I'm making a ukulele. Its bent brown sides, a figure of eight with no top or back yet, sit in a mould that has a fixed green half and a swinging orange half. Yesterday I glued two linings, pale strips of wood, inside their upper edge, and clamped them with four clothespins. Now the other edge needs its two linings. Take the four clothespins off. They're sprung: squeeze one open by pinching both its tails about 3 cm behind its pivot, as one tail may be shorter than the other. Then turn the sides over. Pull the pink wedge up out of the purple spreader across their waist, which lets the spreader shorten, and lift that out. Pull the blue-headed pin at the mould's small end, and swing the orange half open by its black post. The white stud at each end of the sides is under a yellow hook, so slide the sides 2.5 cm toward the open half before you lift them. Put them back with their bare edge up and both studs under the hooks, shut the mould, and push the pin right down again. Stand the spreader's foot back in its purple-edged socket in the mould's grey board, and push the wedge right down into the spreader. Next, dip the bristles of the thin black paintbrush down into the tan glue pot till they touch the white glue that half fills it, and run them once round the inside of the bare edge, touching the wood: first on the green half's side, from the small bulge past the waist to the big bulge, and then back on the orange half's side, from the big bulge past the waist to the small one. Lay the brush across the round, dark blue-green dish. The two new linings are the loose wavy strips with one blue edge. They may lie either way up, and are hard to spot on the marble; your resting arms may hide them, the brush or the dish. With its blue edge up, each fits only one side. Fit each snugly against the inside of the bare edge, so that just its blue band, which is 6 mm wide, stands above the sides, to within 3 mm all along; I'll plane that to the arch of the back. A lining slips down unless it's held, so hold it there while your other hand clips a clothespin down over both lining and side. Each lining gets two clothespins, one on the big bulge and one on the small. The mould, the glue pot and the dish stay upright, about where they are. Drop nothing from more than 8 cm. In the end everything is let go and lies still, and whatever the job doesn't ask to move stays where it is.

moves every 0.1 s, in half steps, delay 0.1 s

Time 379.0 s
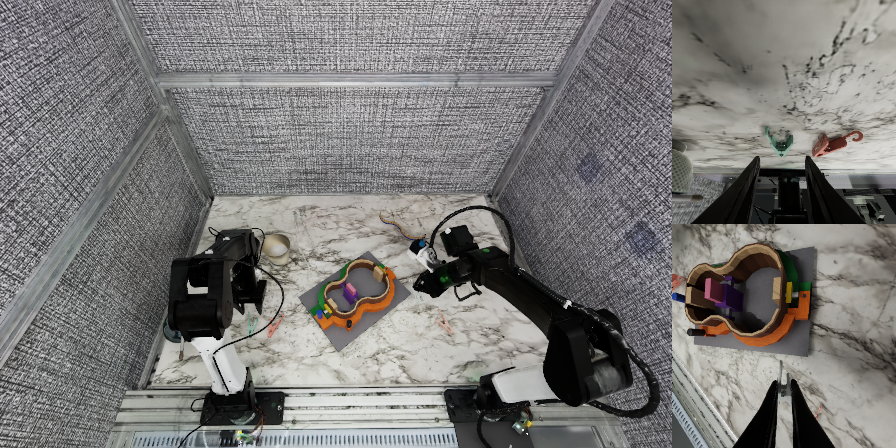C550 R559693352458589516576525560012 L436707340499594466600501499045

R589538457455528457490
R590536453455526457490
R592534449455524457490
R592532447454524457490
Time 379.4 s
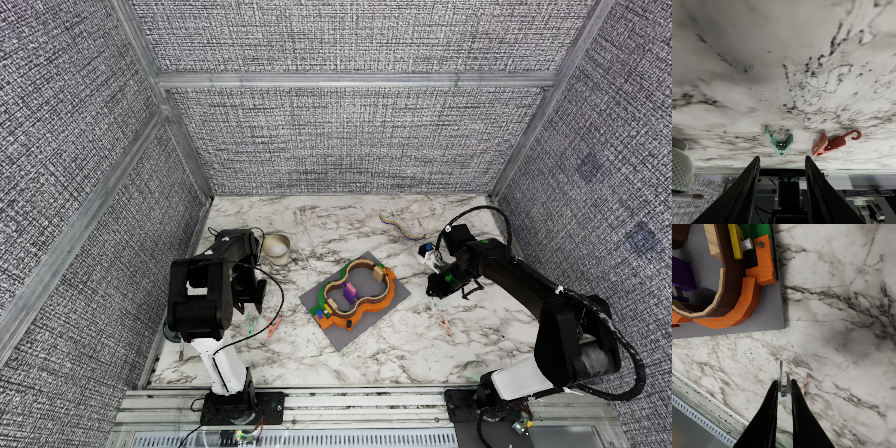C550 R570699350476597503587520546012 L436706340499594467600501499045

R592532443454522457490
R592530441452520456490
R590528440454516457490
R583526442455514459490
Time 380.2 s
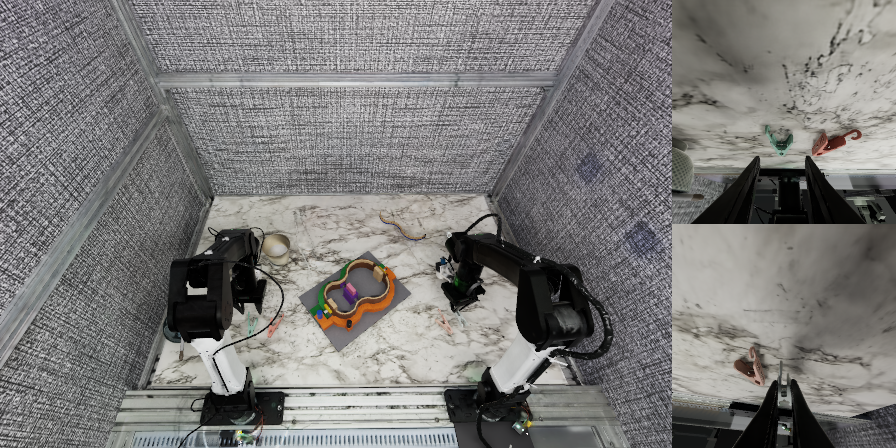C550 R588709343504597475596504529012 L436706340499594467600501499045

R530518462479504487490
R525514464481504487490
R521512465484502490490
R517514463486502491490
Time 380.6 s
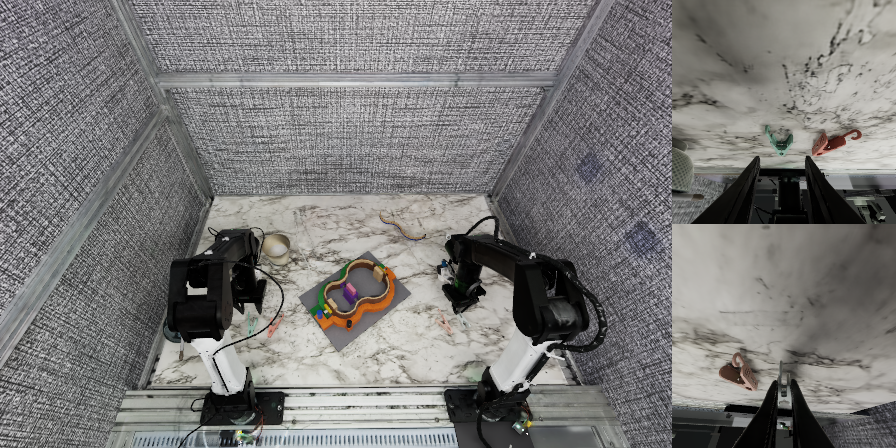C550 R590711343506596473596502528012 L436706340499594467600501499045

R517518463486502493490
R515520463484502492490
R515518467486502493490
R515512467486502493490
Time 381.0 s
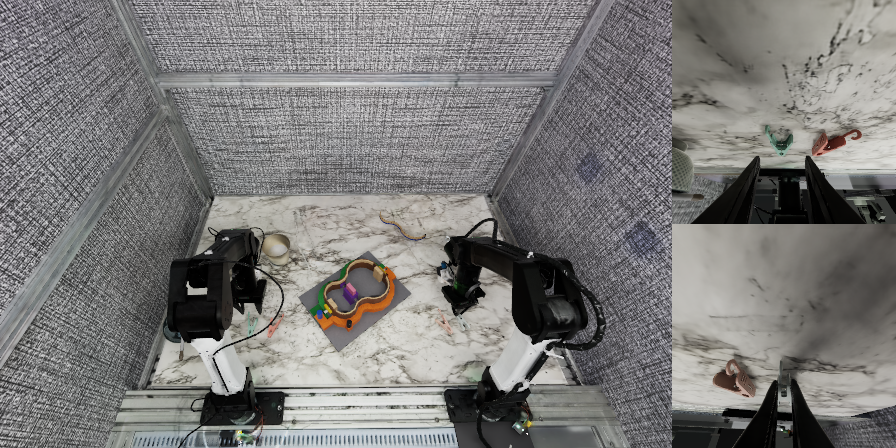C550 R590713342506596473596502528012 L436706340499594467600501499045

R515512467486502493490
R514512467486502493490
R515512467486502493490
R514512467486502493490
R514512467486502493490
R514512467486502493490
R514512467486502493490
R514512467486502493490
R514512467486502493490
R514512467486502493490
R514510467486502493490
R514510467486502493490
R515510467486502493535
R514510467486502493535
R512508470487500494525
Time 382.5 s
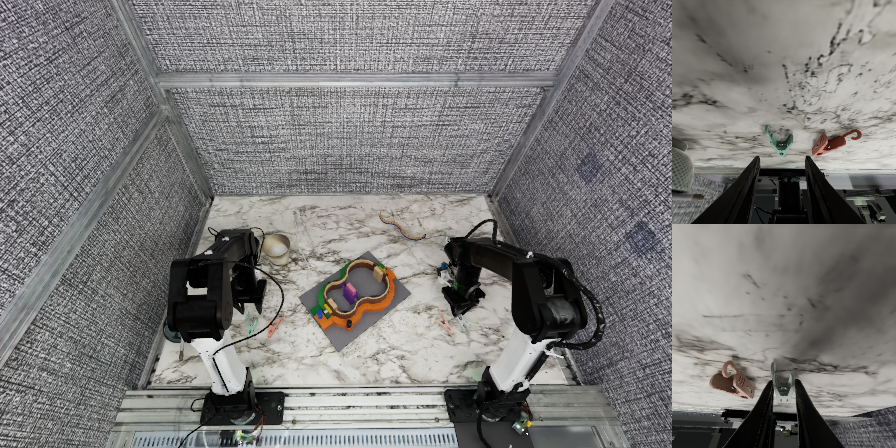C550 R591716339508594468596501527044 L436706340499594467600501499045

R505494491
R501490498
R499490497
R487452513498496506500
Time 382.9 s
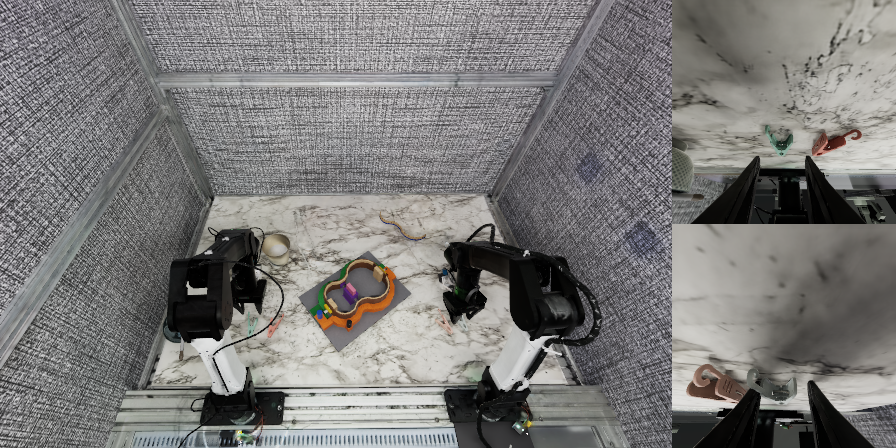C550 R592716338510594466596500527045 L436706340499594467600501499045

R476416526499490510500
R459408534501480522500
R446422528500470532500
R434442507493460538500
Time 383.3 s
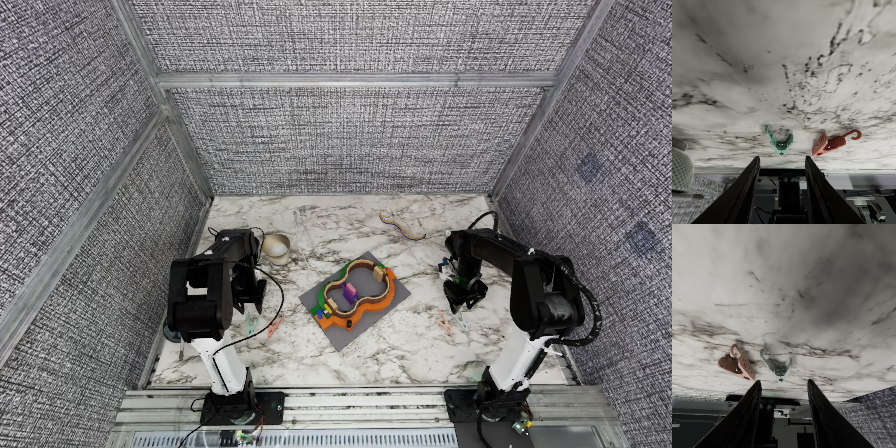C550 R590706344507594468595504532045 L436706340499594467600501499045

R430452506492456542500
R427460511495456545500
R426468513497456546500
R424474512497454546500
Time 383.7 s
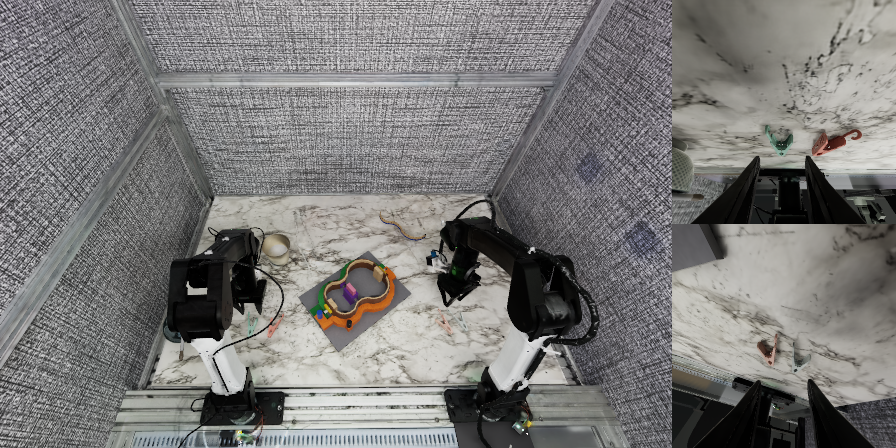C550 R581699346497594467585520549045 L436706340499594467600501499045

R423474514497454546500
R423474516498454548500
R423474516500454549500
R421476513502456549500
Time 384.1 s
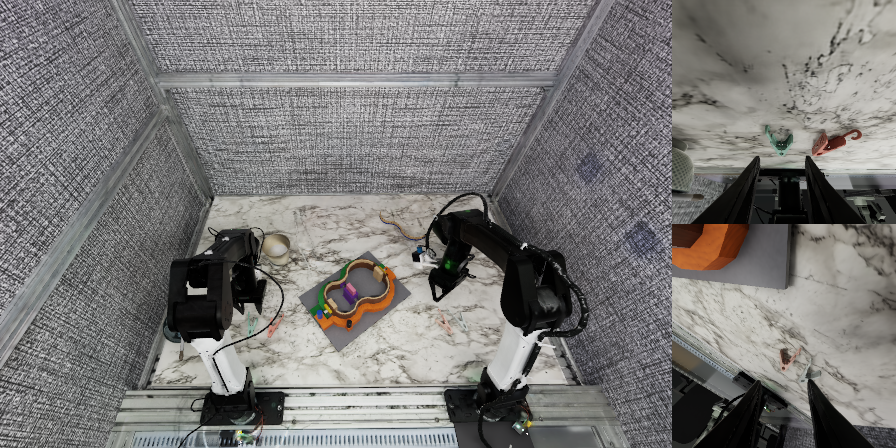C550 R572697348487593464568534564045 L436706340499594467600501499045

R420476513502456549500
R420478513504456550500
R420478513504456550500
R421480513508456551500
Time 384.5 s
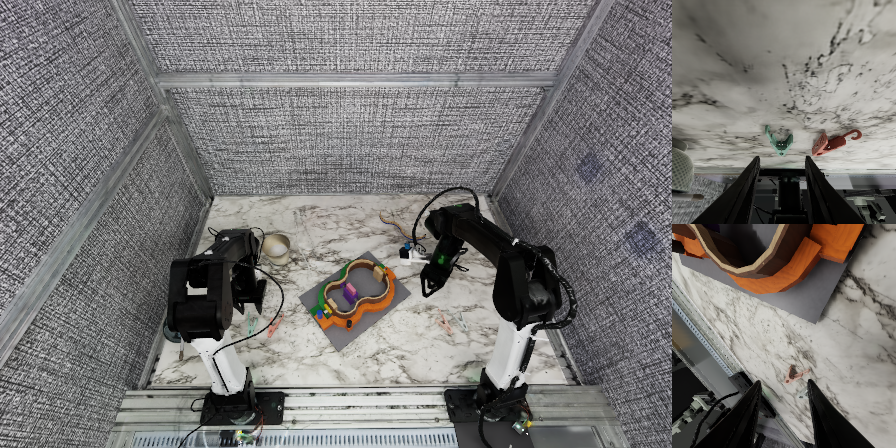C550 R563694351477590462547544576045 L436706340499594467600501499045

R421480515510458552500
R418480516512458553500
R418480518512460551500
R416482516512460551500
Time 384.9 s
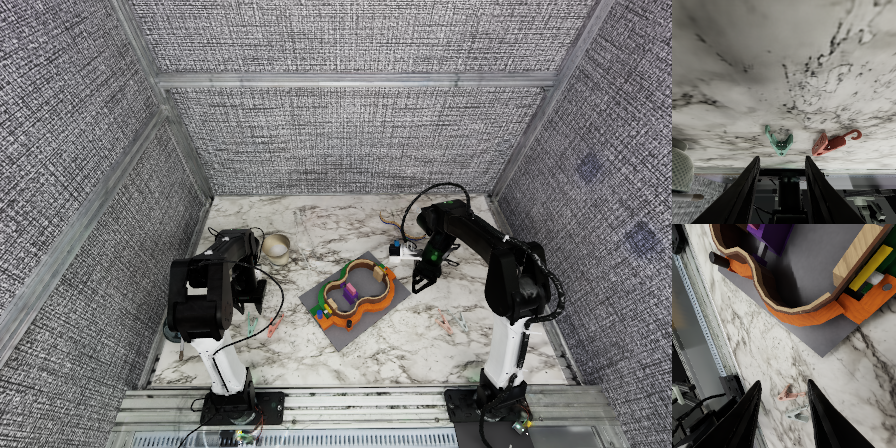C550 R554693354467586461522547585045 L436706340499594467600501499045

R417482514512460553500
R418482512513460553500
R418482510513460553500
R419482508515462554500
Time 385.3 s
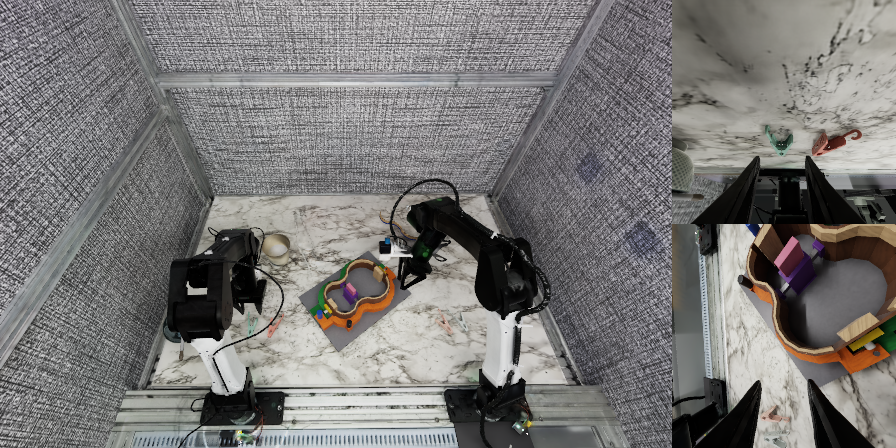C550 R545693356458581459497544590045 L436706340499594467600501499045

R419482508515462556500
R419482508515464556500
R416484509517464556500
R418484506515466556500
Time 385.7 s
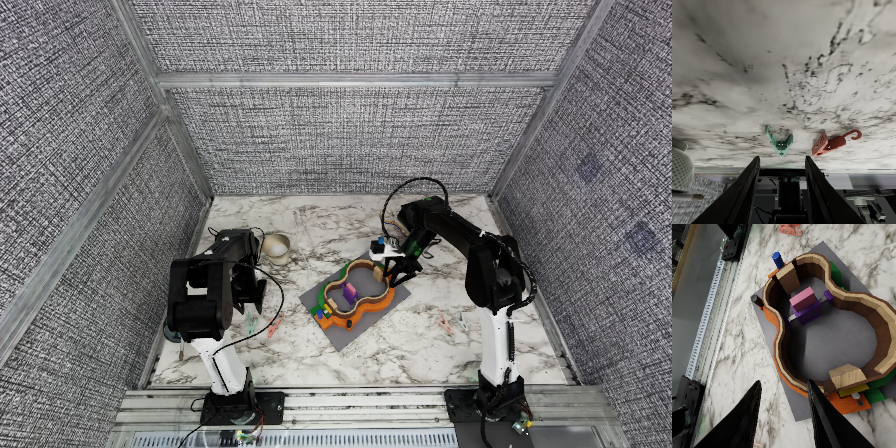C550 R536692358449574456473535590045 L436706340499594467600501499045

R418484504516466558500
R421486502515468556500
R429488499513472553500
R439488500512476546500
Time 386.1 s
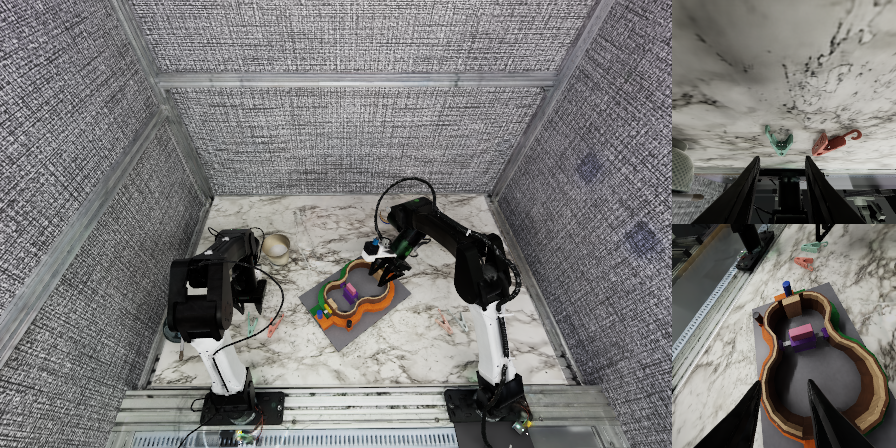C550 R526693359442566452453522586045 L436706340499594467600501499045

R448490499509482541500
R455492501509486537500
R460494501506488532500
R460496501507488530500
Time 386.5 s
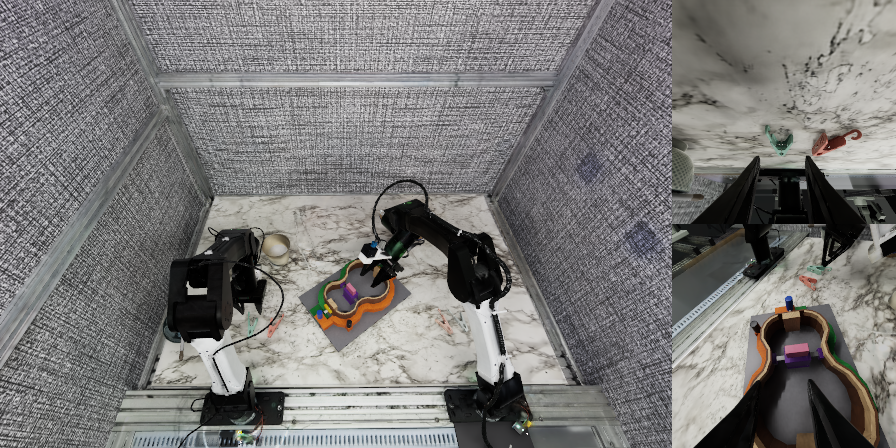C550 R522694359438560449445512583045 L436706340499594467600501499045

R459496503507490528500
R461496502507490528500
R465494503506492525500
R469494504506494521500
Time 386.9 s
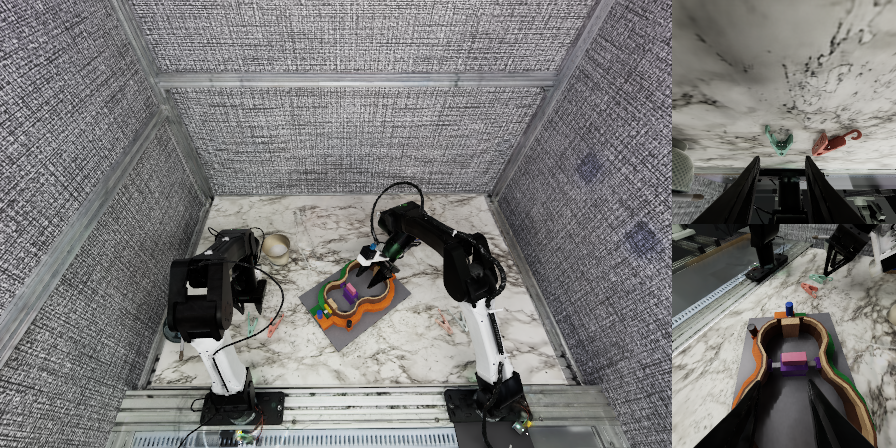C550 R519695358436556448441507580045 L436706340499594467600501499045

R473492505504496518500
R477490505503498516500
R478490503502498513500
R480492504502498513500
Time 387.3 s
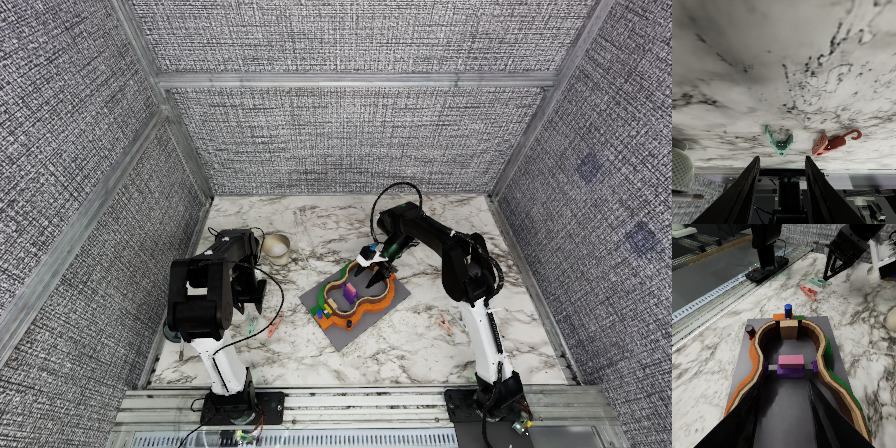C550 R518695359435556448440505580045 L436706340499594467600501499045

R480492504502500513500
R483494500501500511500
R487496500499500508500
R494498500
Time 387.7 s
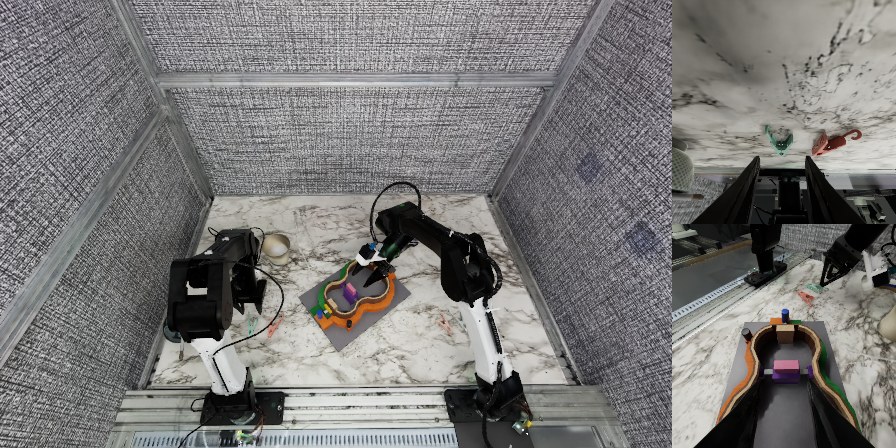C550 R516694359433553448439501579045 L436706340499594467600501499045

hold
hold
hold
hold
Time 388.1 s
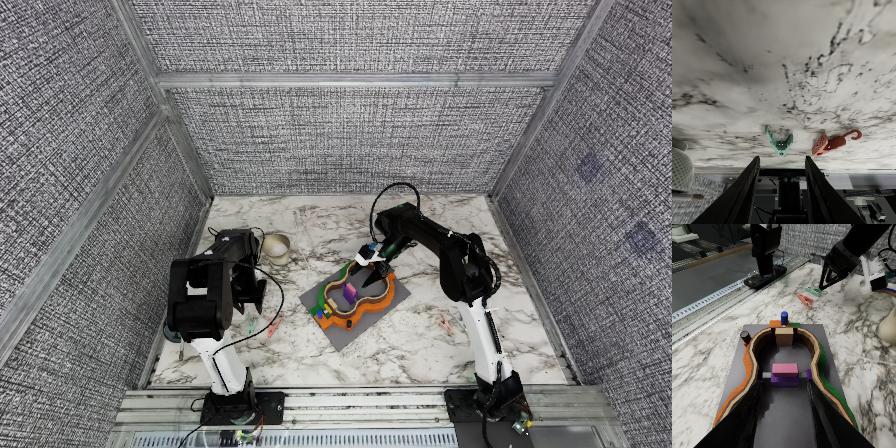C550 R515694359432552448439501579045 L436706340499594467600501499045

R490518492
R480536485
R470544477
R467540472
R475522485
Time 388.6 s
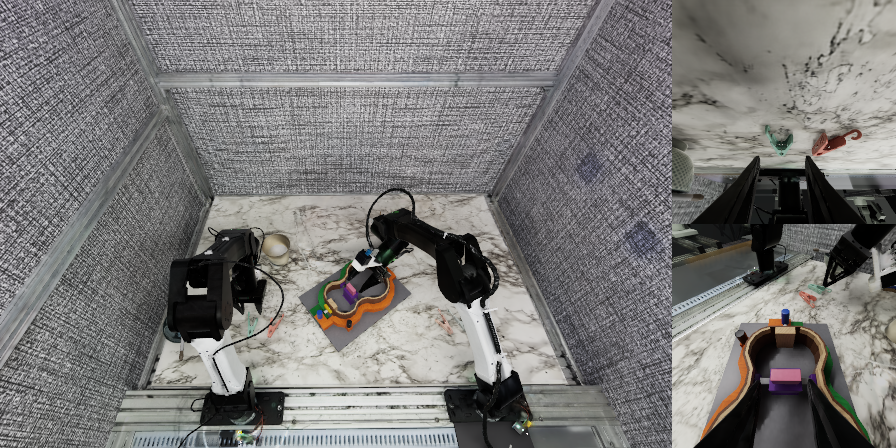C550 R512700356433552446438501578045 L436706340499594467600501499045

R489508496
R497496503
R501492503
R504492499
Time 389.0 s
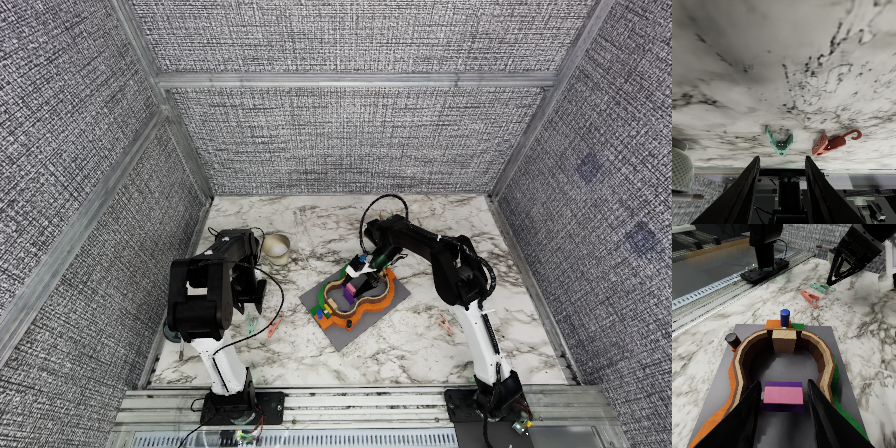C550 R509702355433552447437499578045 L436706340499594467600501499045

R505492498
R505492498501502498460
R502488501503502499460
R504492499503500497469
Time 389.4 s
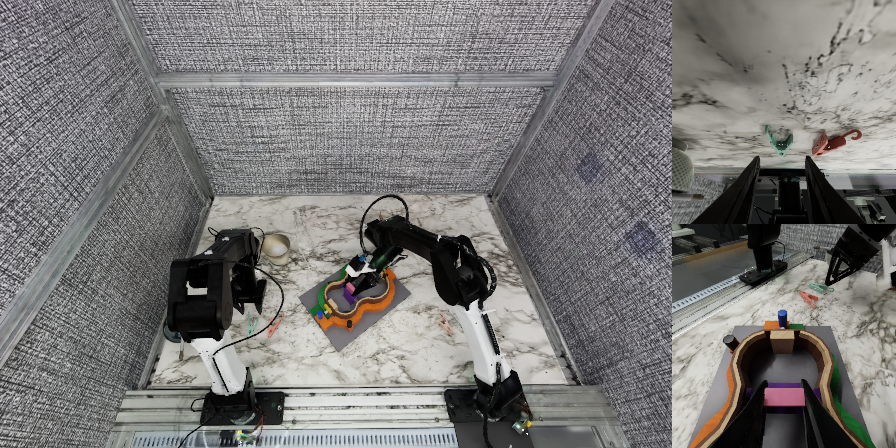C550 R509702355432551447439500579032 L436706340499594467600501499045

R504494499503500497469
R504496499503500497469
R504490499
R504486499
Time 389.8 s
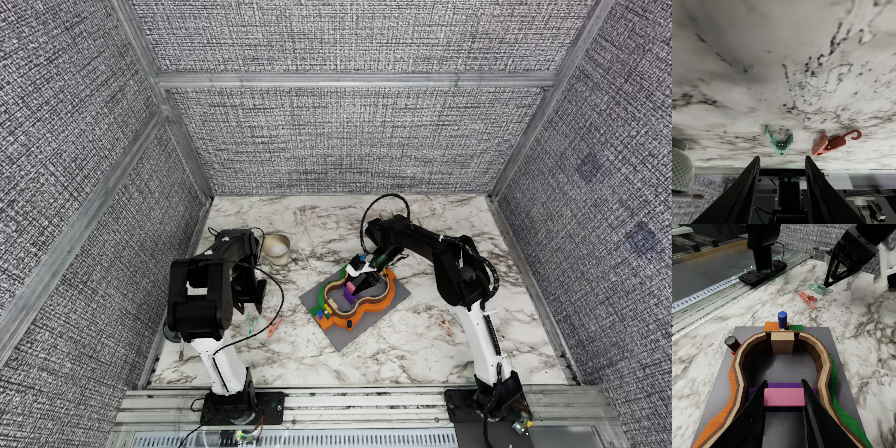C550 R509700355432552448439499579032 L436706340499594467600501499045

R503482499
R503476499
R503470499
R503464499
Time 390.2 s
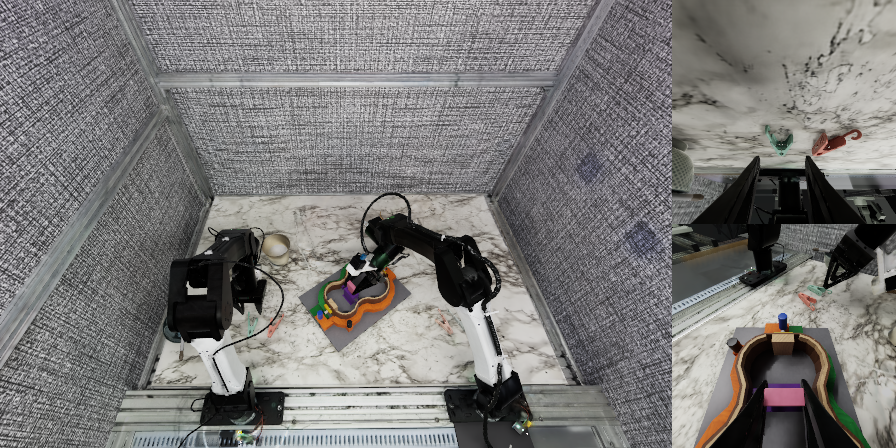C550 R510699354432552448439499579032 L436706340499594467600501499045

R502462501
R502462501
R502458501
R499452502
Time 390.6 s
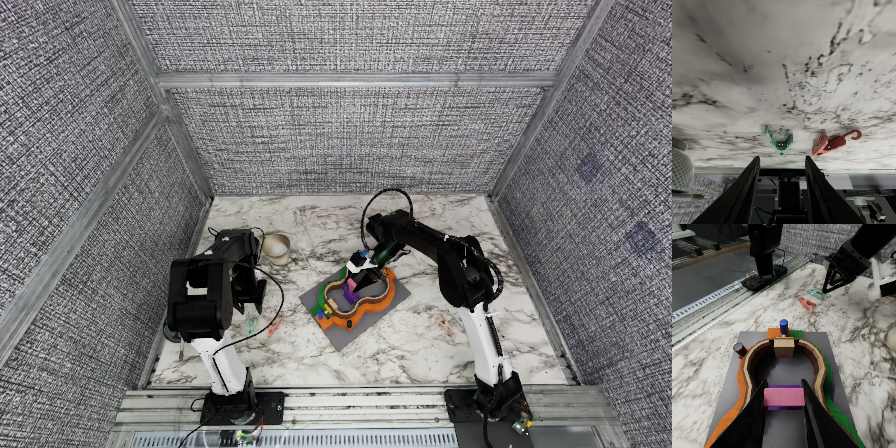C550 R510694354433552448439501579032 L436706340499594467600501499045

R499444502
R499440502
R500454500
R502472501
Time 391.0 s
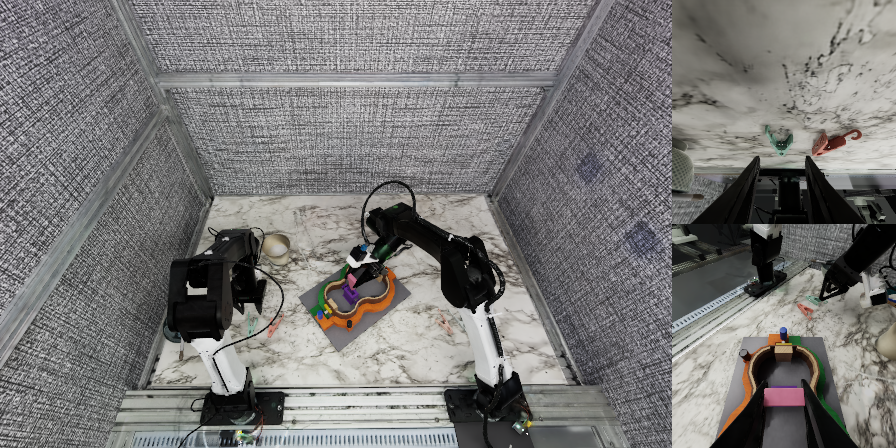C550 R510687355433553448439500579031 L436706340499594467600501499045

R502488501
R499492502
R499492504
R499494504
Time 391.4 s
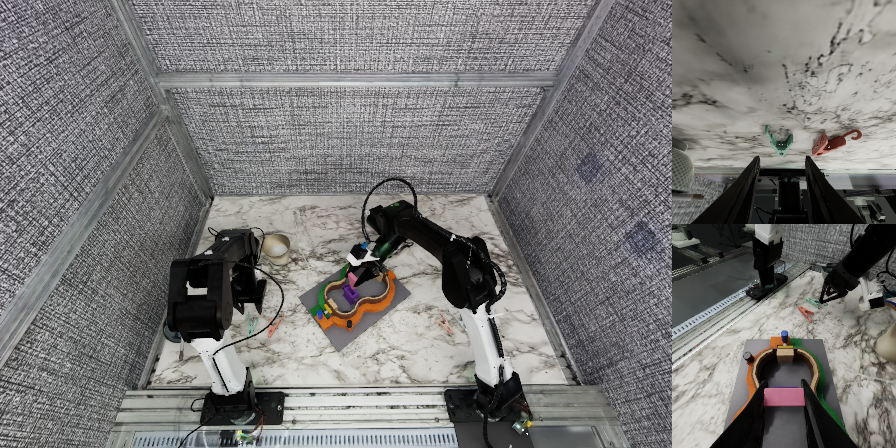C550 R510686354433553448439501579031 L436706340499594467600501499045

R499496504
hold
hold
hold
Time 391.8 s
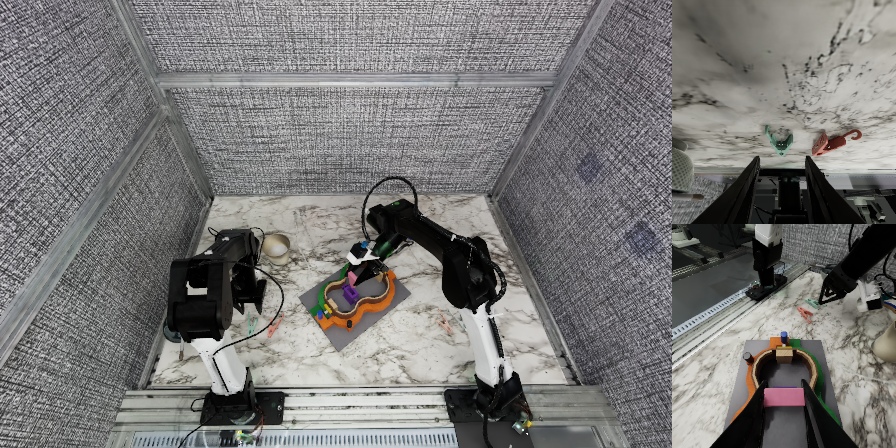C550 R510685354433553448439500579031 L436706340499594467600501499045

hold
hold
R519486506497506490490
R538470511494514479490
R551472511493520472490 L513474505502498505500
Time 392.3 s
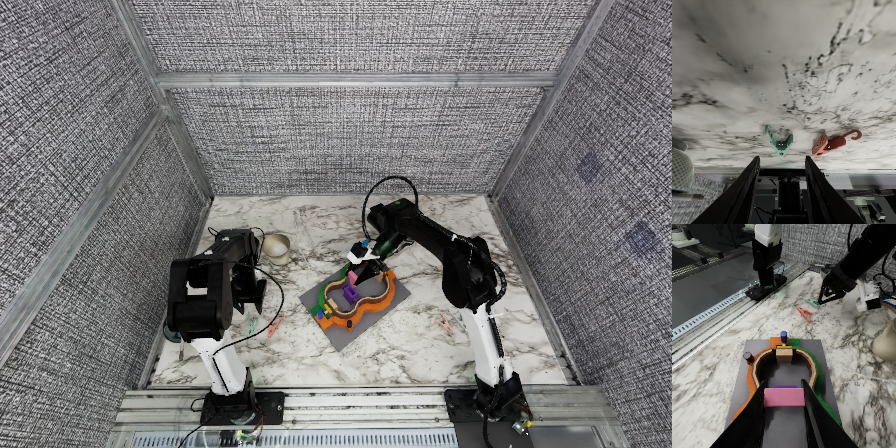C550 R512684355433554449440503580031 L436706340499594467600501499045

R558478505491524470490 L524446510505496510500
R556488498490522469490 L533424515508492513500
R556502492486522466490 L548414525513490517500
R555514494485522465490 L556418521512484519500
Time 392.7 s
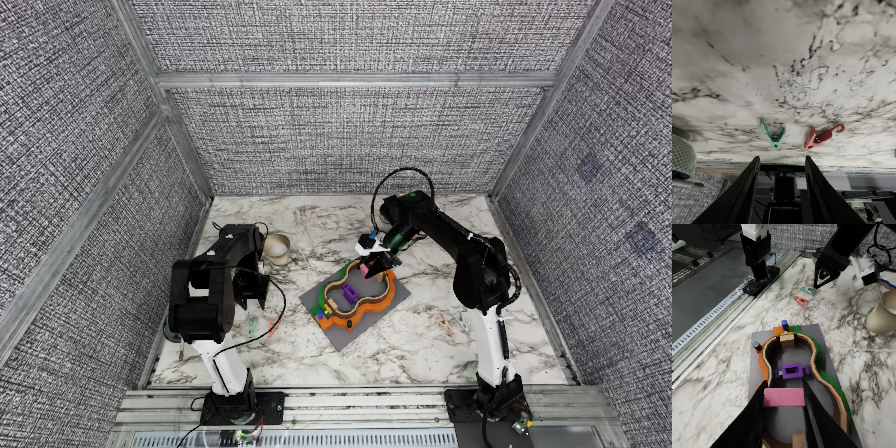C550 R520680358435562455451511586031 L441699343496596471600505501045

R555518494485524465490 L558426516509482522500
R557514494486524468490 L564440516513478524500
R557512494488524468490 L568450519515474524500
R555510494488524468490 L568460519518472523500
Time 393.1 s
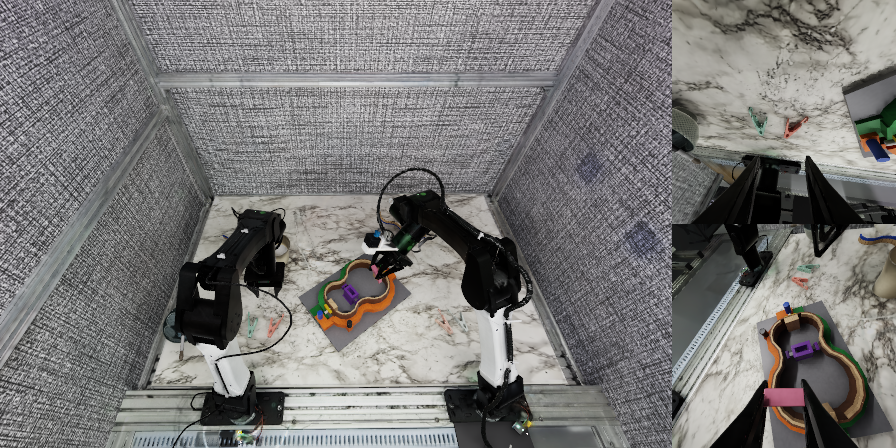C550 R529682357440568458464524590031 L452690347489597478599513507045

R556512492488524468490 L571470522520470522500
R558514490488524468490 L575482522521470520500
R556516490488524468490 L575492522521470520500
R558516490488526468490 L577500522522470516500
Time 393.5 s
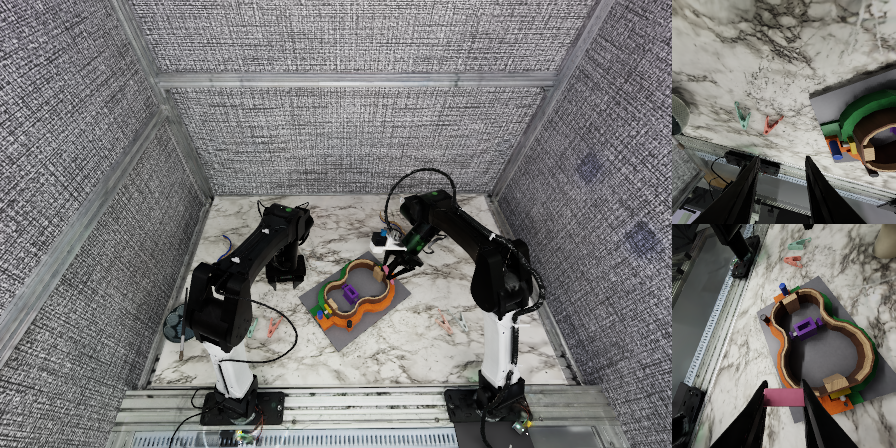C550 R537683357445574461479533592031 L465685350483598487596519519045

R557516488488526468490 L578504525525470515500
R557516488487524470490 L581506528528470512500
R557518488487524470490 L587510530531470509500
R557518488487526470490 L588514528532470505500
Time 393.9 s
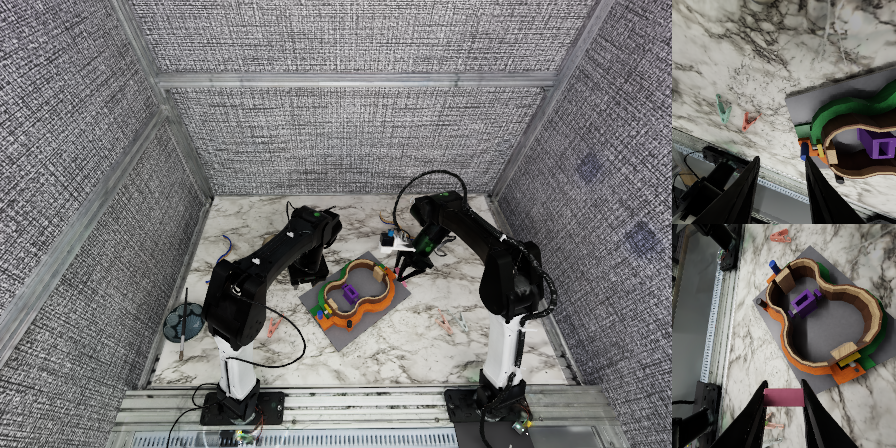C550 R545684357451579464496540592031 L479686351479598495593521531045

R558518484487526470490 L588516526532470505500
R557516482490526469490 L591516525534472501500
R556516483490526469490 L593516524534472499500
R556518483489524471490 L592518521533472497500
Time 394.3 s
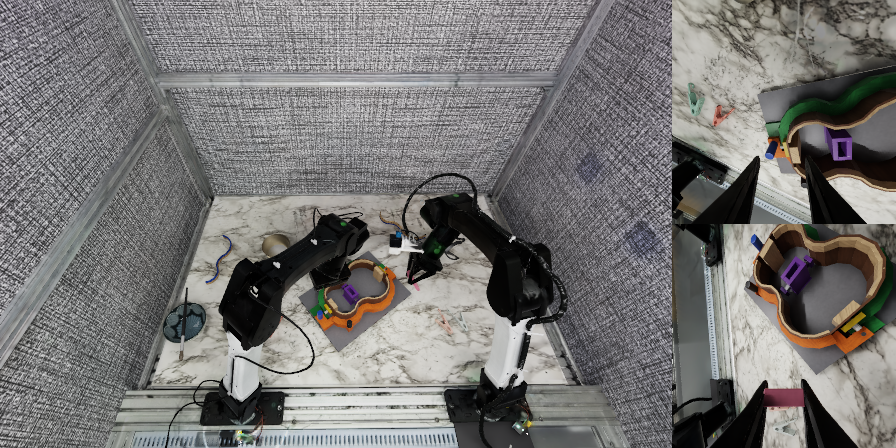C550 R553686355457583465514544589031 L493689351478597505589517543045

R558520486489526471490 L593520519532472492500
R559522482489526471490 L593524517531472490500
R557520482490526469490 L592524515531472490500
R563522482490530467490 L568516517524478491500
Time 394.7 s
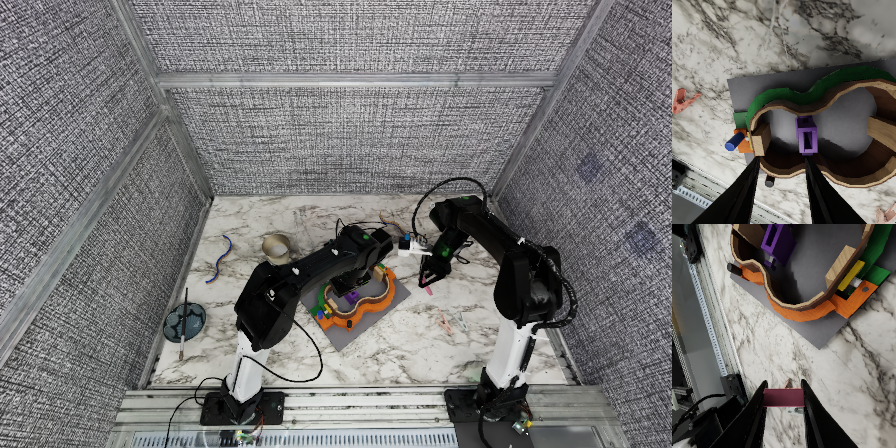C550 R562688353463586465531547583031 L506692350481597515584508554045

R574524483490534463490 L542508519519484494500
R580530481490538461490 L519502519513490498500
R584532482492538457490 L508500520511494499500
R582534482492538457490 L507500517508496501500
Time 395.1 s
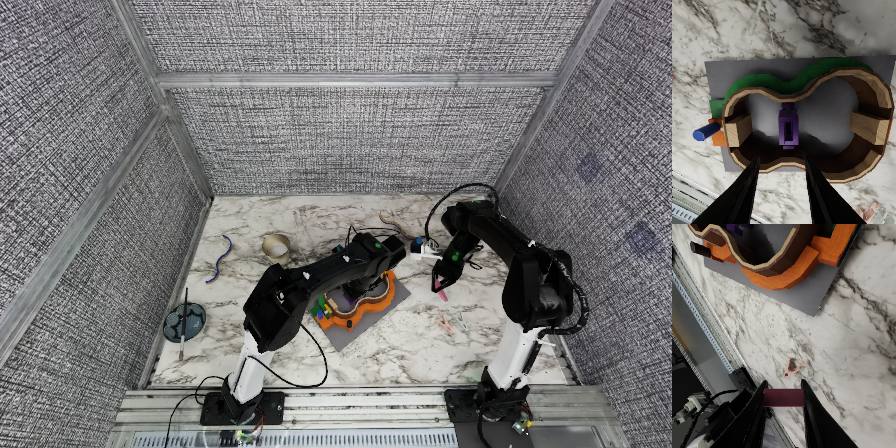C550 R573691350472589465553545572031 L511694350483597518581503558045

R582534482492538457490 L507500515508498501500
R583536480494538456490 L506500513506498502500
R584536478494540456490 L506502508
R584538478494540456490 L503504503
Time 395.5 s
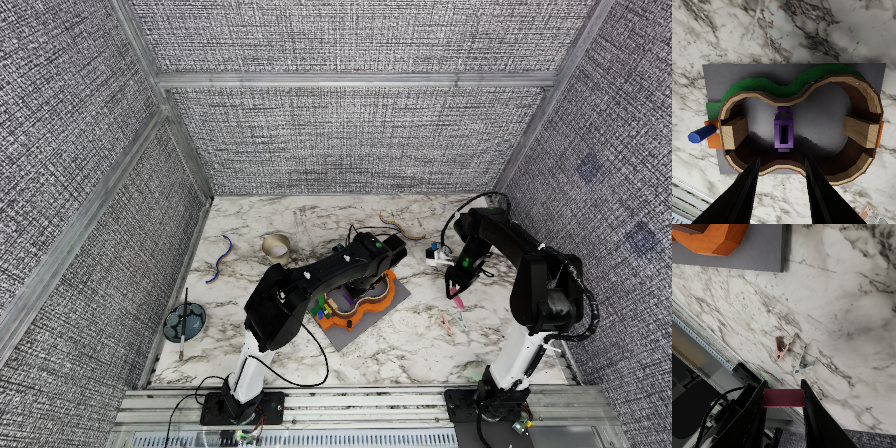C550 R585695346483592464574536557031 L512693352482596521580502560045

R583538480496540456490
R582542477497538454490
R582542475497538454490
R580544477497536454490
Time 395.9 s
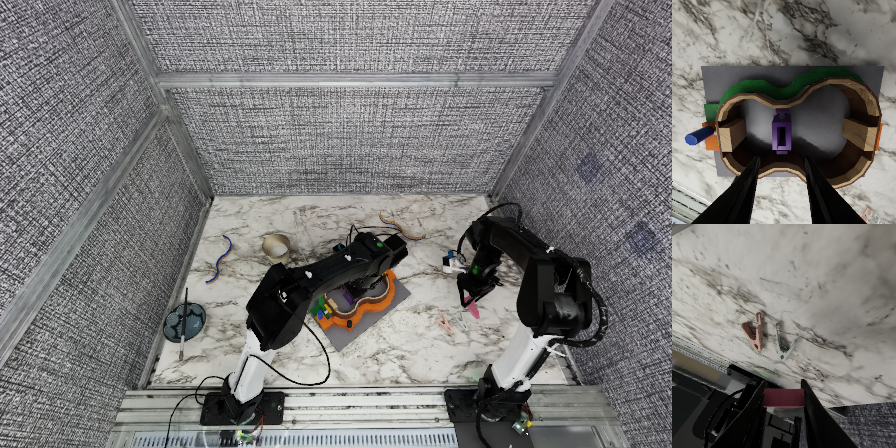C550 R596700342493592462589523539031 L512694352482596521580502560045

R574542481498534457490
R560536485500528464490
R544538488502520471490
R532540492501514477490
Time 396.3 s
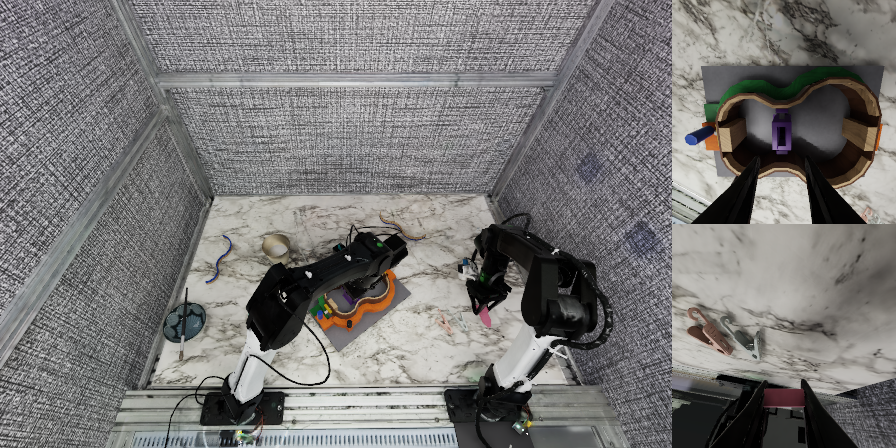C550 R605705339501592461597509523031 L512694352482596521580502560045

R526540492500510481490
R523538495501506485490
R518532496499504489490
R515532494497502490490
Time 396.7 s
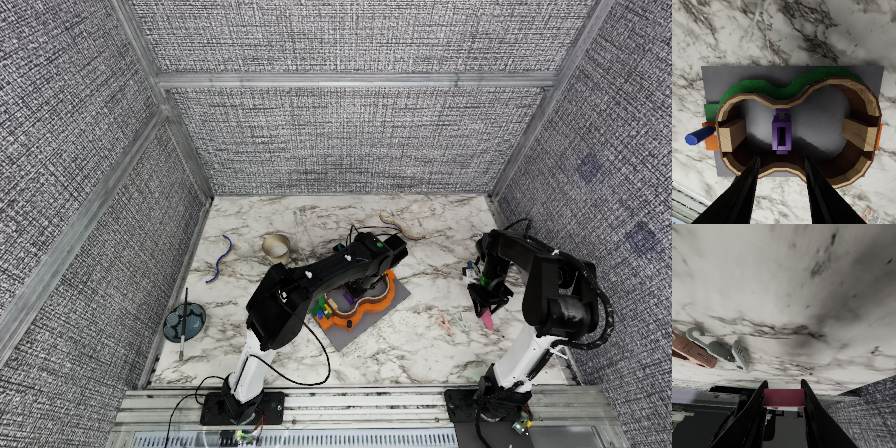C550 R607708339504593462598504519031 L512694352482596521580502560045

R510532495496500492490
R509536492496500494490
R508538490496500494490
R507536492496500494490
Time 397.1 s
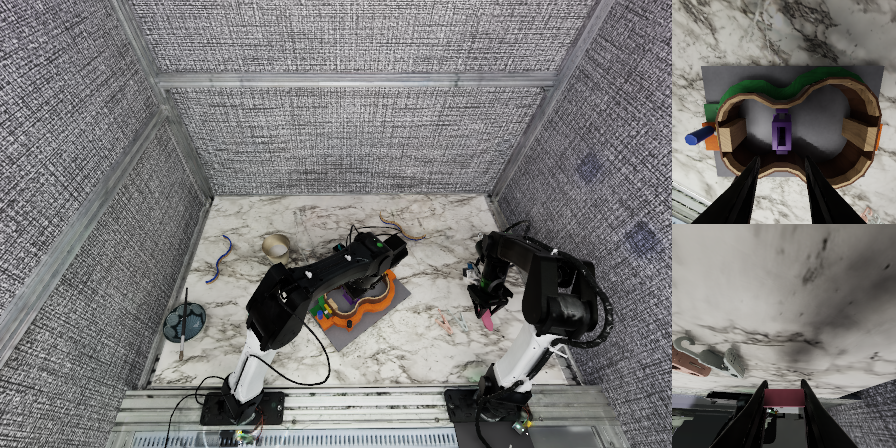C550 R607710339505593463598503519031 L512694352482596521580502560045

R507530492496500494490
R507526492496500494490
R508522490496500494490
R506520489494500494490
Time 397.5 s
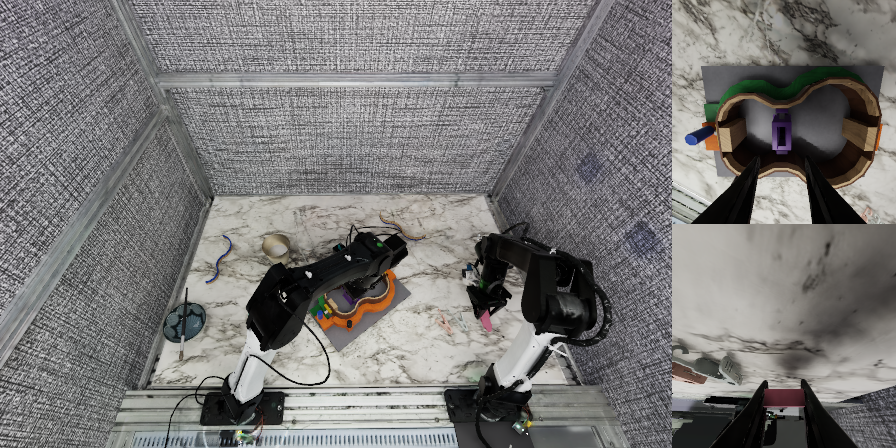C550 R607712339505593463598502518031 L512694352482596521580502560045

R506518489494500494490
R506518489493500496490
R506516489495498496490
R504510495
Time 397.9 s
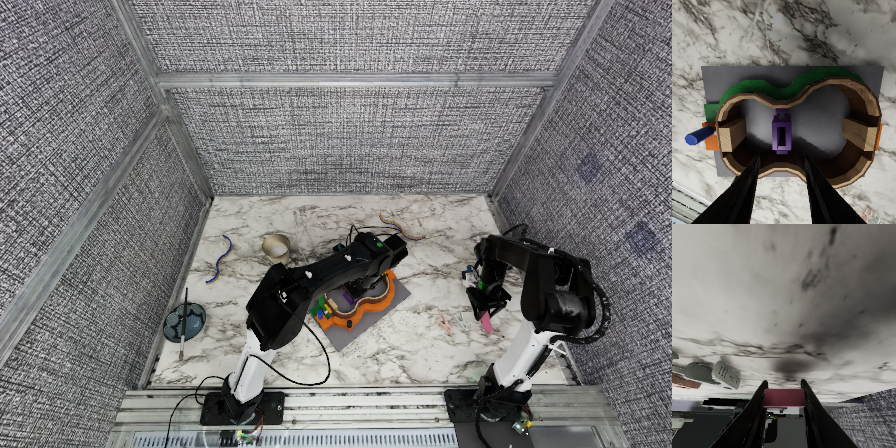C550 R608714338506592461598501518031 L512694352482596521580502560045

R503504499
hold
hold
hold
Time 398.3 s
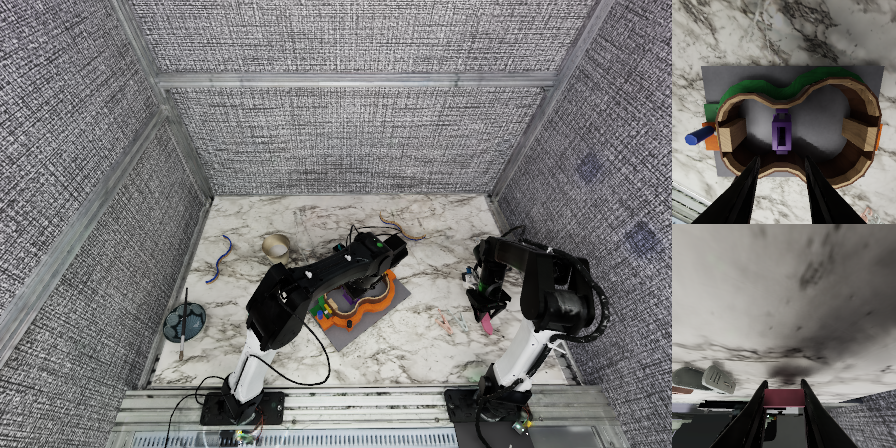C550 R608714338507592461598500519031 L512694352482596521580502560045

hold
R498500499500500500519 L494528504
R498500499500500500519 L488558511499502502500
R498500499500500500517 L487570514
L492564523
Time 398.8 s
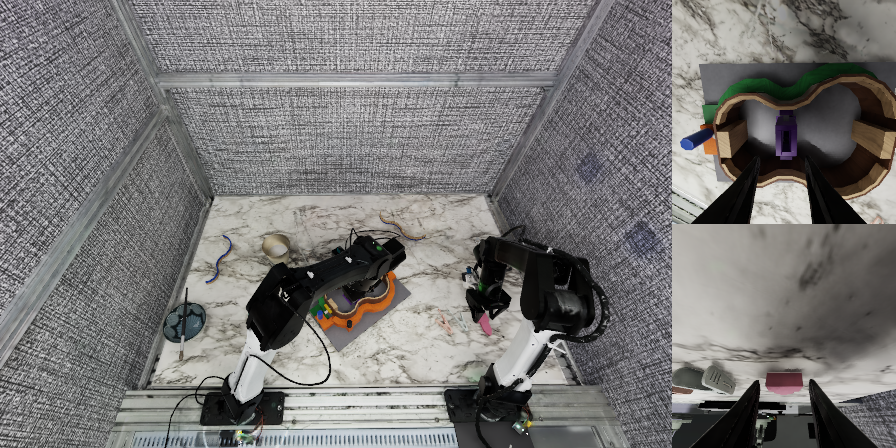C550 R608714338507592461598500519049 L509700351479596519580506560045

L498554529506502496500
R499472510 L496544524
R497444522 L496530518
R496442524 L505508516505502498500
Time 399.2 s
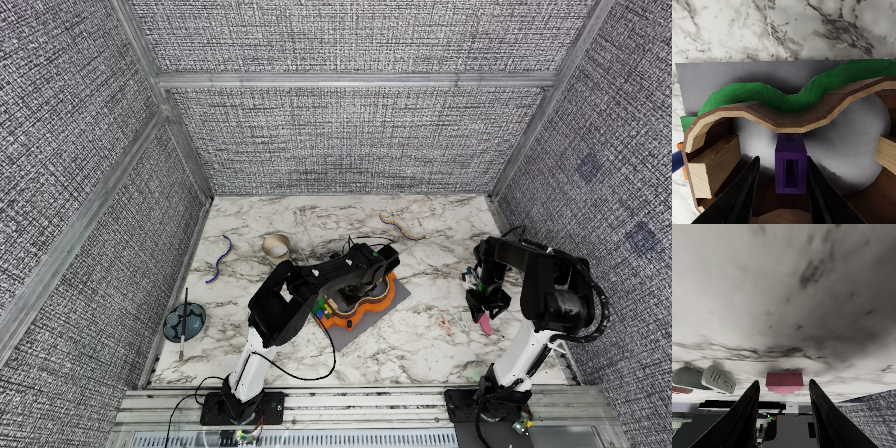C550 R608713339507592461598500518049 L508707353479596519580505559045

R496456518 L506500513505502498500
R494474498 L502500511
R494482492 L501498509
R496484499 L499498508
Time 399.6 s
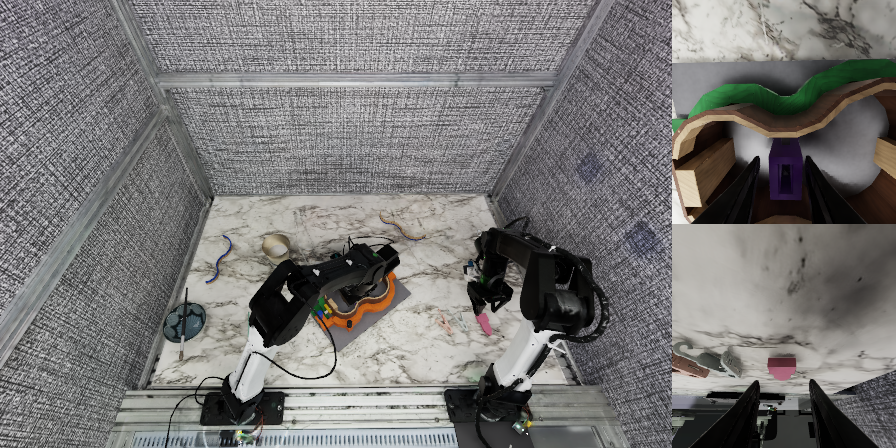C550 R608709341507592461598500518049 L509707354481596520581504559045

R497486501 L497500508503500499460
R497486503 L498500506502500501460
R496488505 L497500503502500501474
R498490506 L496500501502500501475
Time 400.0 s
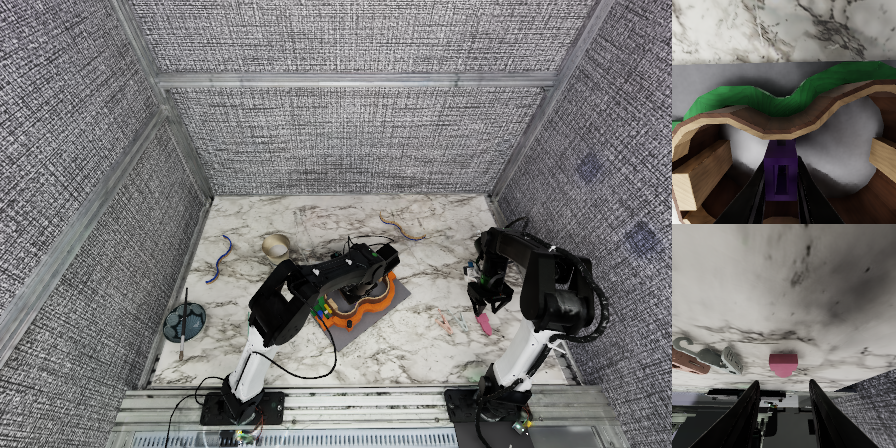C550 R608708340507591460598500518049 L509707354481596521581503559026

R499492504 L497500501502500501475
R499494502
R499496502
R499496504
